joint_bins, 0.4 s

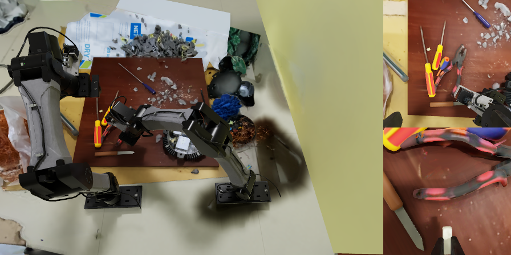R joints 62 122 93 -34 0 0, 235 202 62, 20 39 -90, 89 -46 -1, 8. L joints 12 76 99 -84 7 10, 275 292 321, 48 0 -88, 1 -100 1, 92. Camera -190 -28 888, 49 -3 -87, -4 -100 2

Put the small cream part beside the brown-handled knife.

129 131 125 135 128 128 10 128 128 128 128 128 128 255
